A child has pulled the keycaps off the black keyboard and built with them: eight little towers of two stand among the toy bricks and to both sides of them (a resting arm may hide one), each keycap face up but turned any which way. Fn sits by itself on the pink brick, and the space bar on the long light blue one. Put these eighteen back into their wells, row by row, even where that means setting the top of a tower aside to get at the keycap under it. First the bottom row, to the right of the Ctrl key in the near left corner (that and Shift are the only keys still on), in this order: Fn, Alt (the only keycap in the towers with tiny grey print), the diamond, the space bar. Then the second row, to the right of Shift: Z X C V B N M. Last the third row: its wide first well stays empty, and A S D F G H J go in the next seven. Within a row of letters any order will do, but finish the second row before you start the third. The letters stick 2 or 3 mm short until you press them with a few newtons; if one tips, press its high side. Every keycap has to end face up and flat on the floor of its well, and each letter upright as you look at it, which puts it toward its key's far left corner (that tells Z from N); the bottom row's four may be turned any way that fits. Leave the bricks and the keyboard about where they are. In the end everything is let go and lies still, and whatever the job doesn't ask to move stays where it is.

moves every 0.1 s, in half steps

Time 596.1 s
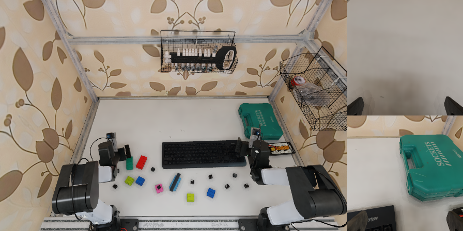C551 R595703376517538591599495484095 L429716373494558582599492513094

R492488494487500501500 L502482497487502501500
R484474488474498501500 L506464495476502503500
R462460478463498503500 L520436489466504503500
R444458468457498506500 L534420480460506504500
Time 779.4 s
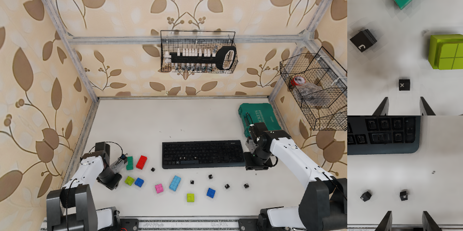C551 R586702337500600501600500499036 L430719325500600498588499452036

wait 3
L500508500
L500516500
L500520500
L499518504
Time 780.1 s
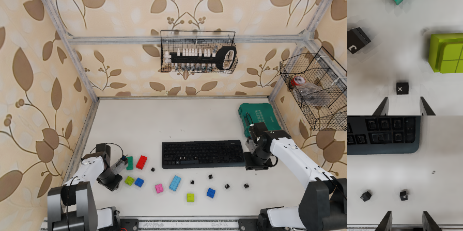C551 R586702337500600501600500499036 L431721324500600497588498452036

L500516507
L499516509
L500514507
L500508507
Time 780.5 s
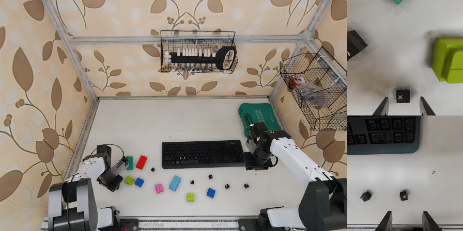C551 R586702337500600501600500499036 L431724324500600497588498452036

L499502504
L499500504
hold
hold
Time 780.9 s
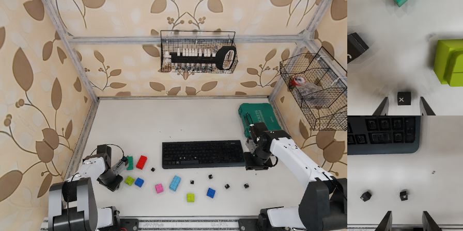C551 R586702337500600501600500499036 L431724325500600498588499452036

hold
hold
hold
L500500500500500500464
L500500500499500502464
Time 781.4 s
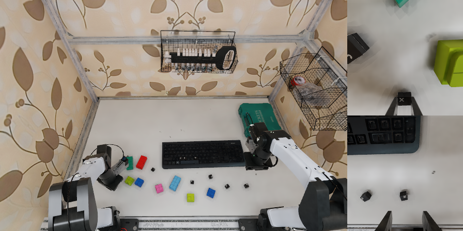C551 R586702337500600501600500499036 L431724325500600498588499452015

L500500500500500500485
L500500500500500500487
L500500500500500500487
L500500500500500500487
L500474500
L500448500
L499448502
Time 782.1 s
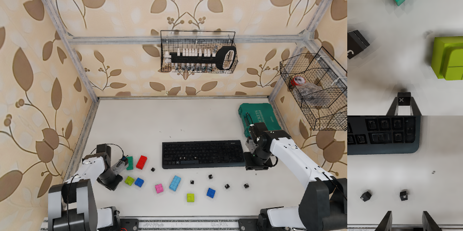C551 R586702337500600501600500499036 L430721325500600498588499452014

L498460506
L501482496
L502490494
L500490500
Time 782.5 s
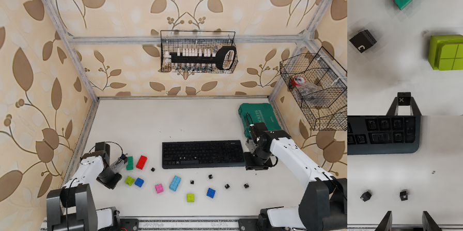C551 R586702337500600501600500499036 L431719325500600498588499452014

L499490502
L499490504
L500492507
L499494504
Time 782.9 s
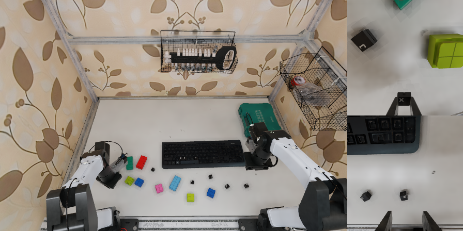C551 R586702337500600501600500499036 L431718325500600498588499452014

L499496502
hold
hold
hold
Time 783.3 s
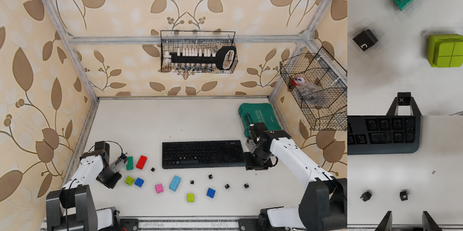C551 R586702337500600501600500499036 L431718325500600498588499452014

hold
L519486511503494502490
L536472518507488505490
L560470530508484506490
L568476531505478506490
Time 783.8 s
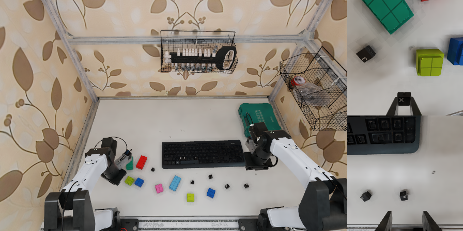C551 R586702337500600501600500499036 L436714328500600502587501451014

L568486529503474507490
L568494529501470508490
L567498530501468508490
L566500532504468508490
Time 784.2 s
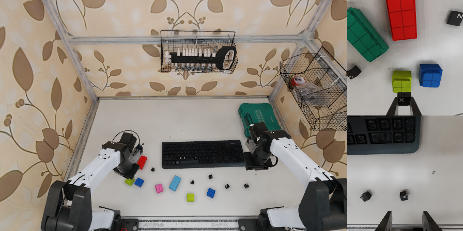C551 R586702337500600501600500499036 L451711334498600504591503458014

L565500536506466509490
L567504540509468509490
L566504542509468509490
L568506543510470510490
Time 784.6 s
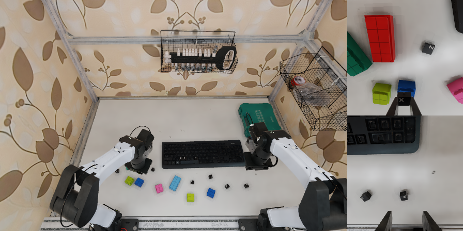C551 R586702337500600501600500499036 L463710339495600505594506467014

L570508547511470508490
L570510547511472508490
L568512546513472509490
L570512547513472509490
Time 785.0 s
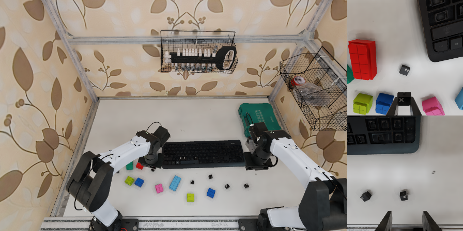C551 R586702337500600501600500499036 L476710345493599509597509477014

L569514544513474509490
L568516546513474509490
L566520542513474509490
L564522541513476509490
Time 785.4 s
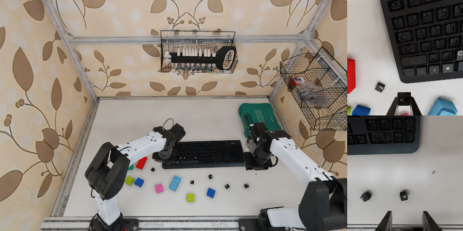C551 R586702337500600501600500499036 L490711352492599514599510486014

L556526535510476510490
L545528530509478511490
L531528525509480511490
L523526519506484512490
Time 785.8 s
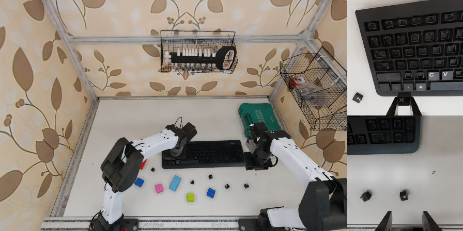C551 R586702337500600501600500499036 L500713356490598517599511495014

L514524515506486512490
L510526514506488512490
L503528510506490512490
L501530508505490511490
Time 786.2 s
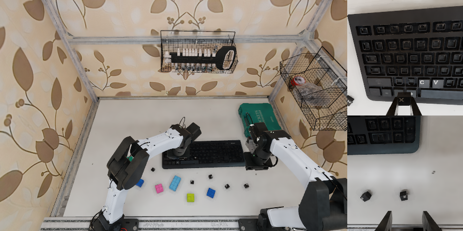C551 R586702337500600501600500499036 L503715358489598518599512500014

L501530508505490511490
L503530510507492510490
L505530511507492510490
L501528508506494509490
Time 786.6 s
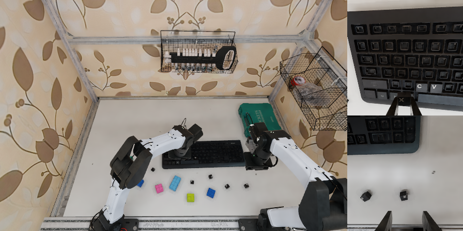C551 R586702337500600501600500499036 L504716358487598518599513502014

L499524509506496509490
L494520508506496509490
L494518508506498509490
L495518507504498508490
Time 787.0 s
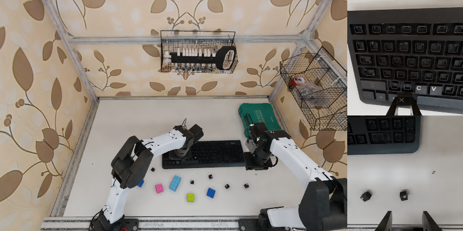C551 R586702337500600501600500499036 L504717358486597518599513504014

L495518507504498508490
L497516505504498508490
L498510506
L499504504
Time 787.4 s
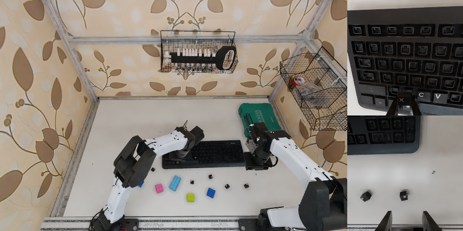C551 R586702337500600501600500499036 L504719359483597519598517505014

hold
hold
hold
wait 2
L503506500498500499505
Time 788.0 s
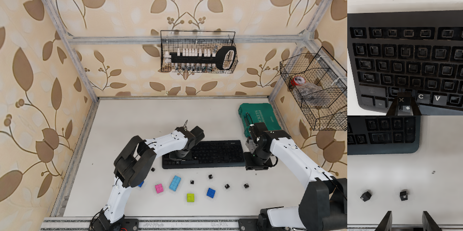C551 R586702337500600501600500499036 L504719359482596520598517505014

L506510499
L506510499
L505510496
L503506495
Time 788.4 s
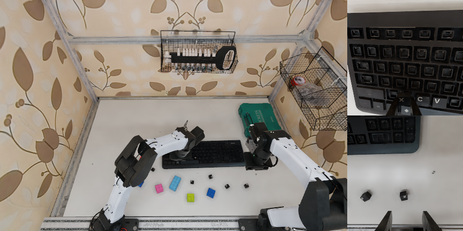C551 R586702337500600501600500499036 L504720359482596520598517505014

L502504497
L502504497
L501504496
L501504496
L501504496
L501504496
L501504496
L500504497
L500502497
L500502497
hold
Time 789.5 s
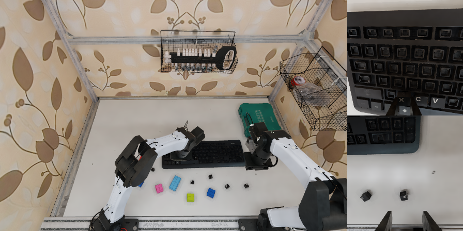C551 R586702337500600501600500499036 L505720359483596520598517505014

hold
hold
L498502499
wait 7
L500502500
L500502500
L502502497
L503502495
L505502493
L506502492
L506500495
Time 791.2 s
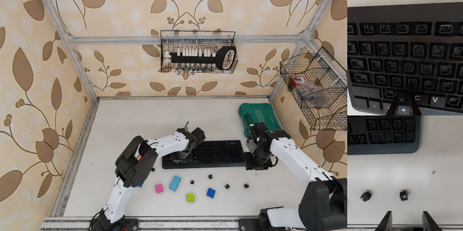C551 R586702337500600501600500499036 L505721358483597520598517505014

L502500497
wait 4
L501502498
L503504500
L503506500498502496500
L501506498493502493500
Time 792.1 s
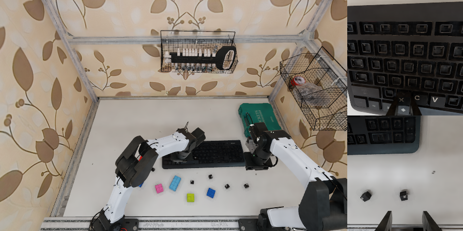C551 R586702337500600501600500499036 L505721358483596520598517505014

L500508500488502486500
L500506500484504481500
L503504500479504475500
L503504500477506474500
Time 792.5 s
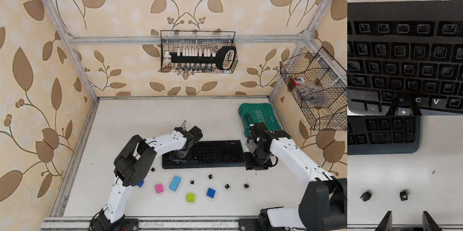C551 R586702337500600501600500499036 L505722358487598516599512505014

L503502500479506475500
L503502500482506477500
L503502500487504484500
L503502500491504489500
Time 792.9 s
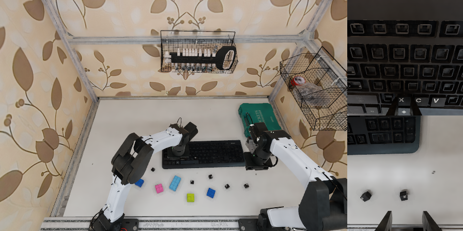C551 R586702337500600501600500499036 L505722359496600507600503504014

L503500500494504491500
L503500500495504494500
L503500500496504495500
L501500498496504495500
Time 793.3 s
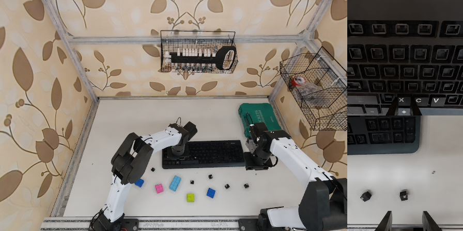C551 R586702337500600501600500499036 L505722359497600506600502504014

L500500500496502495500
L500498500500502497514
L501496498500500500500
L503494500
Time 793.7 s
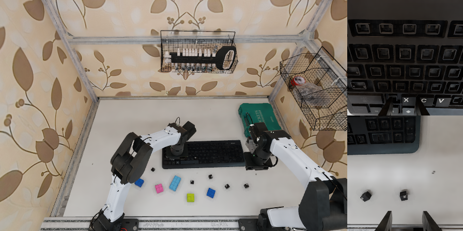C551 R586702337500600501600500499036 L503722358497600504600503504027

L512494501503500500490
L510482500503500500490
L508468499503500500494
L504468501
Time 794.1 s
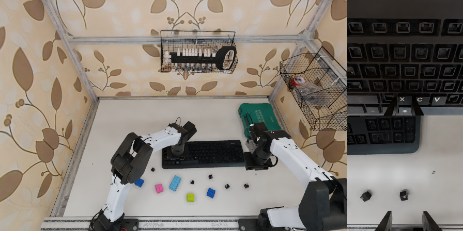C551 R586702337500600501600500499036 L505722358498600504600501504017

L503468502
L505470503
L505472506507500500500
L504472508507500500500
